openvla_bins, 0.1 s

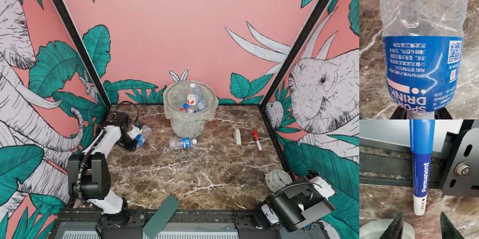R 473 396 761, -15 64 75, -98 2 -21, 45. L -259 153 874, 5 50 87, 88 38 -27, 30. Camera 884, 1 -64 -77

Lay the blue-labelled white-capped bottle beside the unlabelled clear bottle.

125 132 131 127 126 129 128 113 126 134 128 116 113 29
